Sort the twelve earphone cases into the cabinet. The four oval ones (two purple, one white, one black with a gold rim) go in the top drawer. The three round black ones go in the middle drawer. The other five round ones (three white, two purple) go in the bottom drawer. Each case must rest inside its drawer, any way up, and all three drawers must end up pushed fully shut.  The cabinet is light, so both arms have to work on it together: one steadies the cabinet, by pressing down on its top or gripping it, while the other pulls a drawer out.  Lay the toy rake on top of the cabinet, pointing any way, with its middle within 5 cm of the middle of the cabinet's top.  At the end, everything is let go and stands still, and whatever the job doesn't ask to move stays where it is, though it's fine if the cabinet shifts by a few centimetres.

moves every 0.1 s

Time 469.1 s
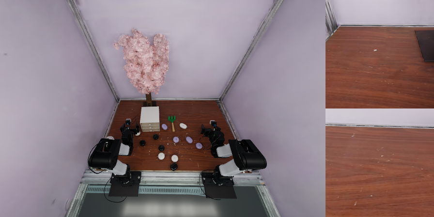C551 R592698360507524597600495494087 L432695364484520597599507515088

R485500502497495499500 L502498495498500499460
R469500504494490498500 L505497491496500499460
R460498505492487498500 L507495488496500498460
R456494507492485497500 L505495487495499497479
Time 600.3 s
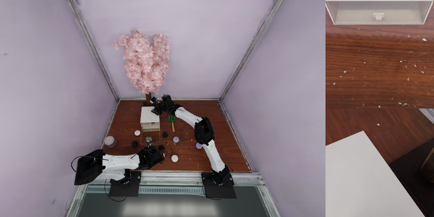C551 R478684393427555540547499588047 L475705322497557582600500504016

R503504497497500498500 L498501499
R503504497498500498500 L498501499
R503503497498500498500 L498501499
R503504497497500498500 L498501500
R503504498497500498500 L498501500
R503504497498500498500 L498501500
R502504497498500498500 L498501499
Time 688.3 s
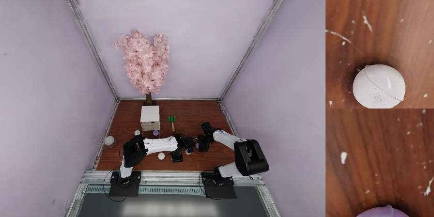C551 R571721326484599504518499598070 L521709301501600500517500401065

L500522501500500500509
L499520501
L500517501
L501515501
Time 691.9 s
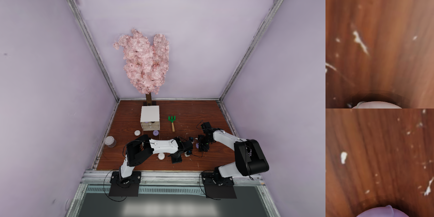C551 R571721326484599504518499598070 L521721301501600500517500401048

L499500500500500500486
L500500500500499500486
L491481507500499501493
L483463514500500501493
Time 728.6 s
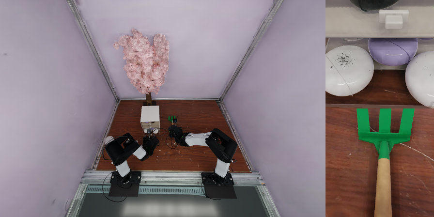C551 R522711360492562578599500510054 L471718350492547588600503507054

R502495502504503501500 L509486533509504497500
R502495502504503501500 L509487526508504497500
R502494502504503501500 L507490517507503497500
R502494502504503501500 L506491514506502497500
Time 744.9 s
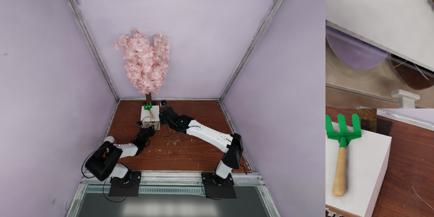C551 R500657358472557577594499535037 L473700358520541589583444507054

R522511484497498501500 L504491514503502498500
R518513488497498500500 L504490513503502498500
R511512495498498501500 L504490512503502498500
R506508500499499503500 L504491511503502498500
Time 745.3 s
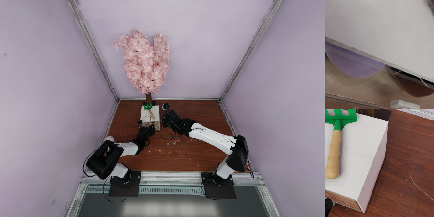C551 R504662355473559576593498535037 L473699359521541589582444507054

R506509501 L503491511503502499500
R506508500 L503491511503502499500
R506505500 L503491510504502499500
R504505500 L504491510503502499500
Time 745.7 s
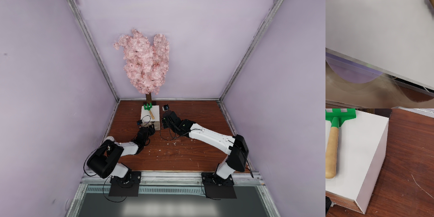C551 R504665356472559576594499535037 L473699360521541589582443507054

R503505501 L504492510503502499500
R503507501 L503491511503502499500
R502510502 L503492511503502499500
R503512501 L502492511503501499500
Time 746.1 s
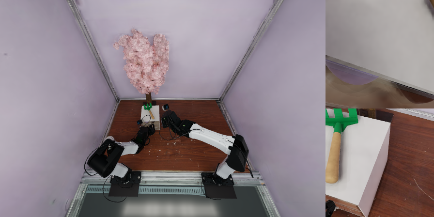C551 R503664357471557577594501535037 L473700361521541589582443507054

R504512501497499499500 L503491510503501499500
R505513500497499498500 L503490509503501499500
R505512499497499498500 L502490509503501499500
R505511499497499498500 L502491509503501499500
R505511499497499498500 L502491509503501500500
R505511499497499498500 L502491509503501500500
R505511499497499498500 L502491509503501499500
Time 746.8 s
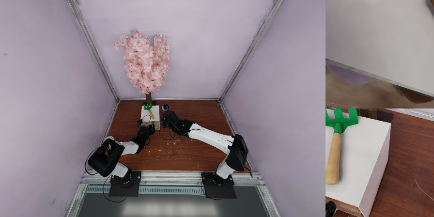C551 R503665357470557577594501535037 L473700361521541589582443507054

R505511499497499498500 L502491509503501499500
R505510498498499498500 L502491509503501499500
R504506498 L502491509503501500500
R502502498 L502491509503501500500
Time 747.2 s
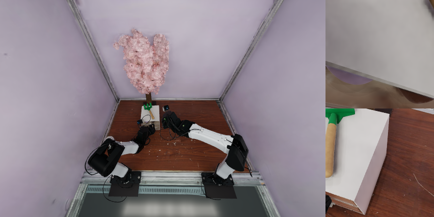C551 R504668357471559575593500535037 L473699361521541589582443506054

R501498499 L502491508503501500500
R501498499 L502491508503501499500
R501498500 L502491507503501499500
R501498500 L502491507503501499500
R501497500 L502491507503501500500
R501497500 L502491507503501500500
R501497499 L502491507503501500500
R501497499 L502491507503501499500
R501497500 L502491507503501499500
R501497500 L501492507503501499500
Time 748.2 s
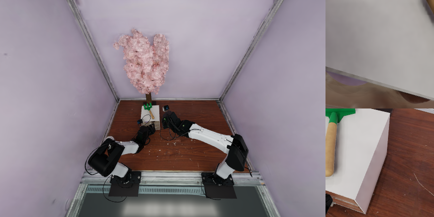C551 R504668357471559575593500536037 L474699362522541589582443506054

R501497500 L501492507503500499500
R501497500 L501492507503500500500
R501497500 L501492506503500500500
R501497500 L500492506503500499500
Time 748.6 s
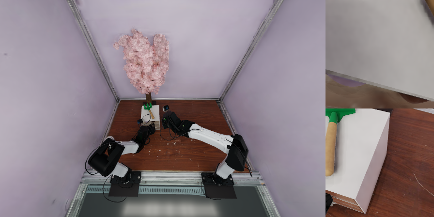C551 R504668357471559575593500536037 L474699362523541589582443505054

R501498499 L500493506503500499500
R501498499 L500493506503500499500
R501498499 L500493506503500499500
R501497499 L500492506503500499500
R501497499 L500492506503500499500
R500497499 L500493506503499500500
R500497499 L500492506503499500500
R500497499 L498490491501499501500
R500497499 L497487476499499502500
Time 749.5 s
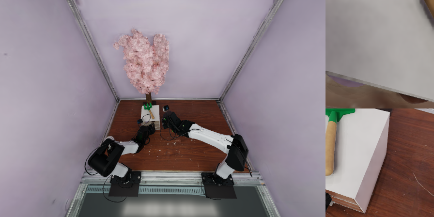C551 R504668357471559575593500536037 L473697361523540589582443505054

R501497499 L495487469498499503500
R500497499 L489484464497497503500
R500497499 L480485464495494504500
R500497499 L473481465494493505500
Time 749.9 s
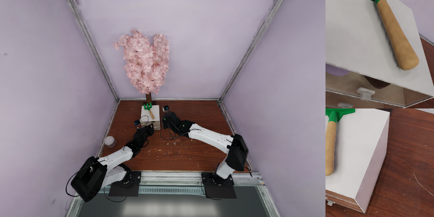C551 R504668357471559575593500536037 L471684352522534592581441502054

R500497499 L469478467494493505500
R500497499 L468476470494494503500
R500497499 L469472470496495501500
R501497500 L475493475495497501500
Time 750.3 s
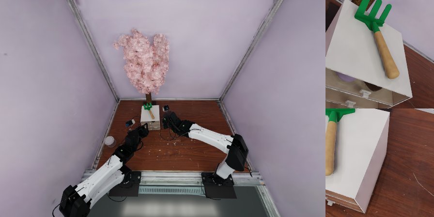C551 R504668357471559575593500536037 L463669344518529594579439503054

R501497500 L483514482493498503500
R500498499 L491529488490499504500
R500498500 L495534490490501504500
L495528491492501502500
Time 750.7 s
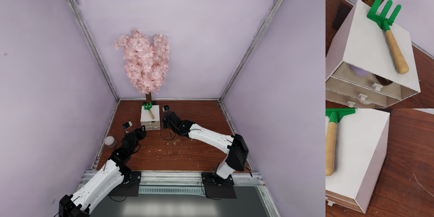C551 R504668357471559575593500536037 L459672340516533593581441507054

L496522492495501501500
L497519493496501500500
L498520493496501500500
L498518494496501500500
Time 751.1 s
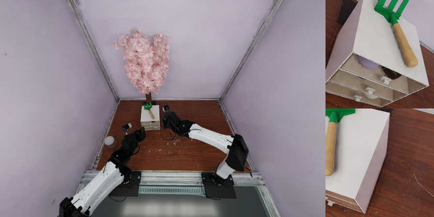C551 R504668357471559575593500536037 L458675339517534593581441507054

L498515495496500500500
L499512496496500500500
L499511497497500500500
L499510497497500500500
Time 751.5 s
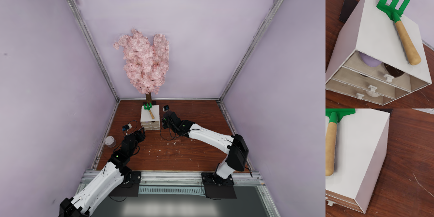C551 R504668357471559575593500536037 L458676338517535592581442507054

L499510497497500500500
L499510497497500500500
L499510497497500500500
L499510497497500500500
L499510497497500500500
L500509497
L500506498
